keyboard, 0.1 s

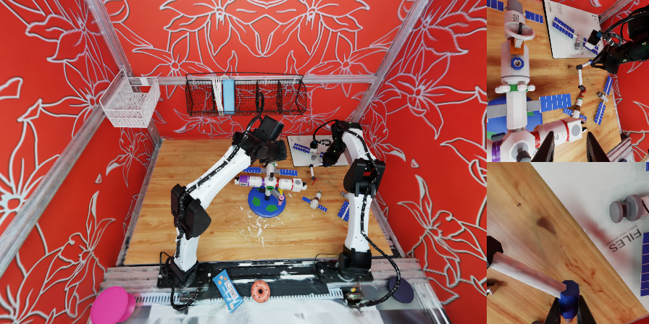R 430 782 639, -7 100 3, 61 2 79, 16. L 148 570 511, 54 70 46, 83 -53 -17, 31. Camera 863, 0 77 64, 100 -1 0

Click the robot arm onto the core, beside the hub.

R> a5 r12 s1 i1 j2 x16 L> a1 x1
